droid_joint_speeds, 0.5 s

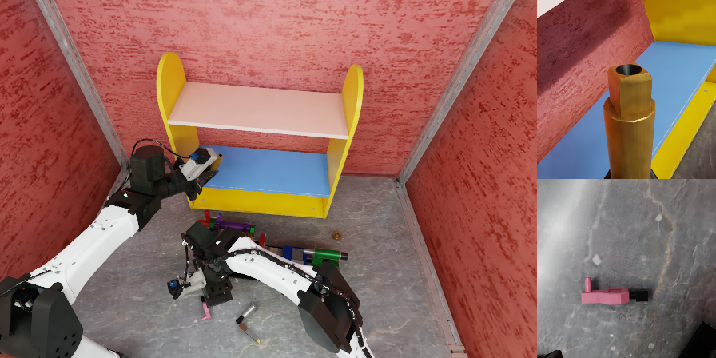R joints 58 125 107 -60 -16 -59, 214 122 100, -11 32 -94, 88 47 5, 86. L joints -12 91 77 -6 30 31, 457 123 318, 69 -66 -30, -72 -60 -34, 18. Camera -60 -33 882, 66 0 -75, 4 -100 3

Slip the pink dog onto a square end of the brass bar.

[0.05, 0.11, -0.11, 0.14, 0.00, 0.03, 0.08, 0.00, 0.00, 0.00, 0.00, 0.00, 0.00, 1.00]
